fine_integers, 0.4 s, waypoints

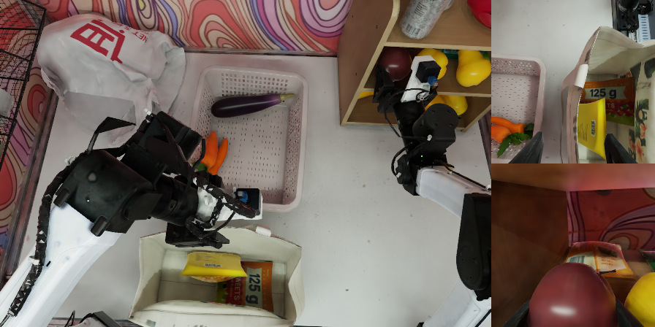R 559 -257 212, 98 18 5, 18 -98 -4, 62. L 193 82 287, 0 -56 -83, -100 2 -2, 53. Camera 32 44 905, 39 1 -92, 4 -100 1
55901,-25708,21157,-20621,-1468,-21567,6176,19327,8187,28737,18572,-19109,5873,5310

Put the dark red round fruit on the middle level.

55902,-25714,21145,-20623,-1466,-21567,5660,18440,8263,28899,18336,-19066,5714,5444
